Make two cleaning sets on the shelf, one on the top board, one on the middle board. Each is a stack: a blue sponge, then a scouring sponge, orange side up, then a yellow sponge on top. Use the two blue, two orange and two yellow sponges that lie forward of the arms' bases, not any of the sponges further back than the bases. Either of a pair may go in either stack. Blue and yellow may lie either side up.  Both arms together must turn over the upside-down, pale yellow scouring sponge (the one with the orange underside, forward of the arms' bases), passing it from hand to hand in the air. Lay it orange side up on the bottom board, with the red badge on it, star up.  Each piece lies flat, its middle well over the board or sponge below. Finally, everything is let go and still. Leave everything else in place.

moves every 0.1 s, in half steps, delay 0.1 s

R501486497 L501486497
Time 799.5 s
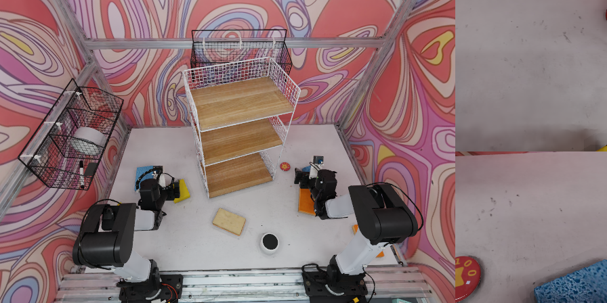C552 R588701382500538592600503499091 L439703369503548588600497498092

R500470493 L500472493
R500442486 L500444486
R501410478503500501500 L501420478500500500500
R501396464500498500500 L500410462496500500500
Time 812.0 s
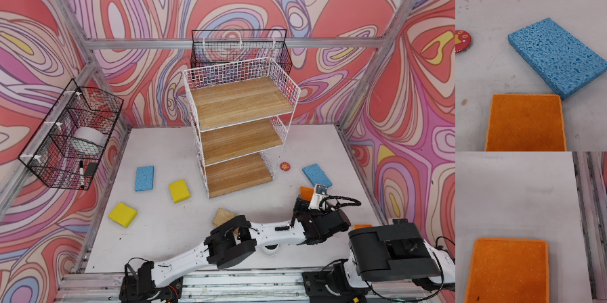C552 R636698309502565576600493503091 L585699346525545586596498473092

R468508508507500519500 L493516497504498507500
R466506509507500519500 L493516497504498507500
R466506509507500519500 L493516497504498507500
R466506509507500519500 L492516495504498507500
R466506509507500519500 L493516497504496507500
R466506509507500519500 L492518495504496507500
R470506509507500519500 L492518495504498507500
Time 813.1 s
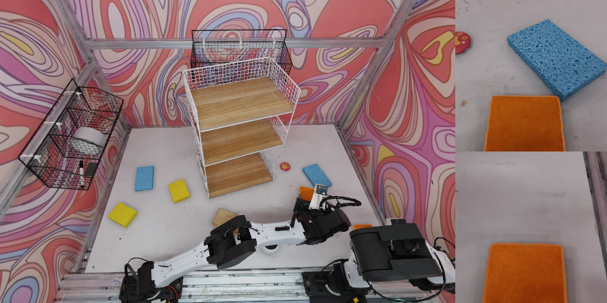C552 R633699310499563578600499503091 L585698346525544586596498473092

R492502503 L492518495503498508500
R494502501 L492518495503498508500
R494502501 L492518495503498508500
R494502501 L493516497501498506500
R494502501 L493516497501498506500
R494502501 L494514499
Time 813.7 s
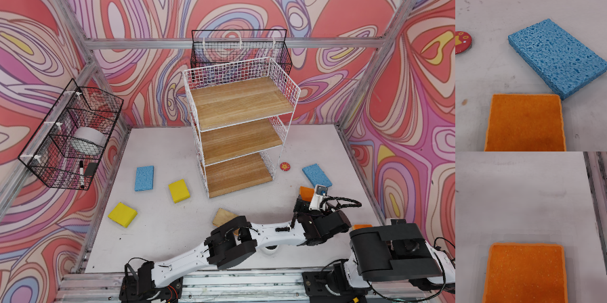C552 R633699310499563578600499503091 L585699346524544586596498474092

R494502501 L493510500
R494502501 L494508501
R496500500 L496508500
R497500502 L496508500
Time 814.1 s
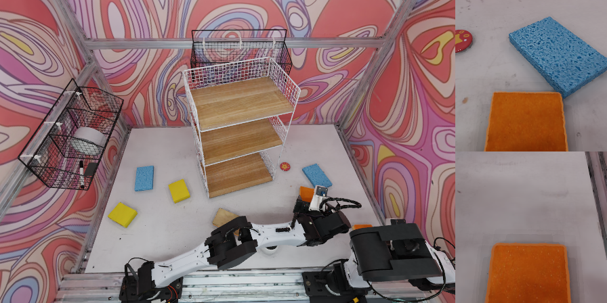C552 R633699310498563578600500503091 L585700346524544587597499474092

L496508500
L496508500
L496506500
L494508499
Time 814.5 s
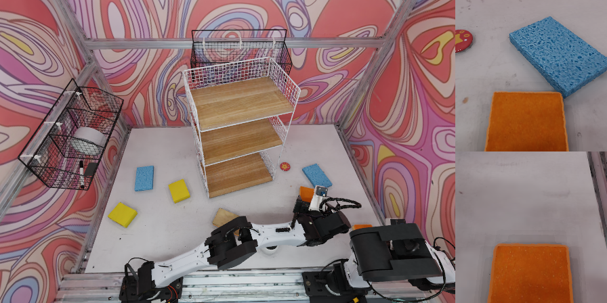C552 R632699310497563578600501503091 L585700346524544587597499474092

L496506500
L496506500
L494526499
L494546499
L494566499
L497574499
L500564500
L503548501
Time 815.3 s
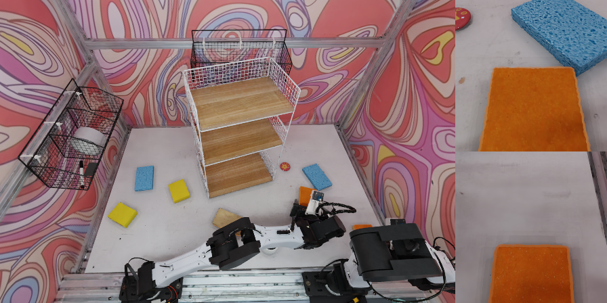C552 R632699310497563578600501503091 L583710346522545586597503474092

L506526501503500493500
L503526501
L500524500
L499522498
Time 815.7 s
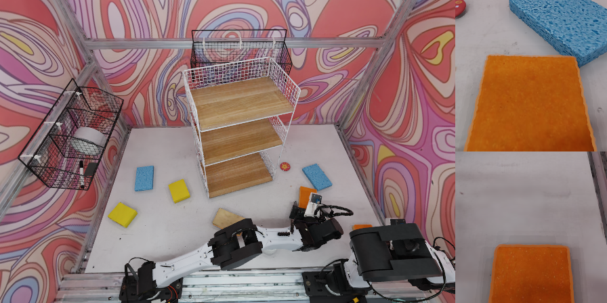C552 R632699310497563578600501503091 L584712346523543587597500475092

L499524498
L499524498
L499524498497502502460
L499524498497504502460
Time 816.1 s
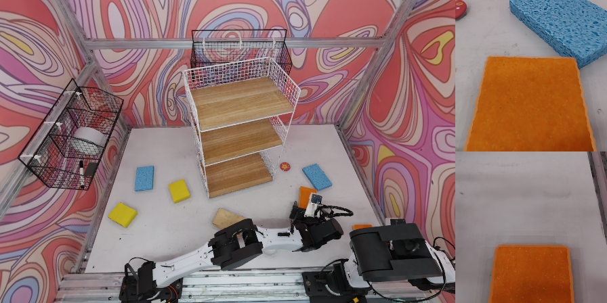C552 R632699310497563578600501503091 L584712346523542588597500475082

L498524497495504503474
L498524497495504503491
L498524497495504503491
L498524497495504503491
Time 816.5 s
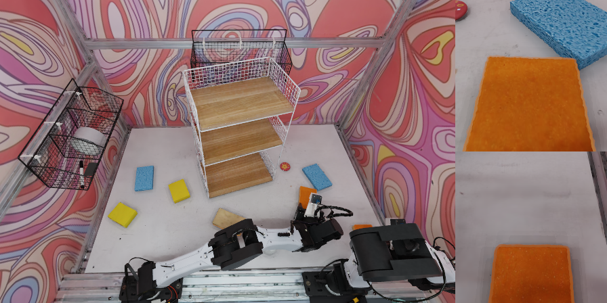C552 R632699310497563578600501503091 L584712346523541588597500475056

L498508497495504503490
L497492495495504503490
L480464491495502503490
L465440489495502503490
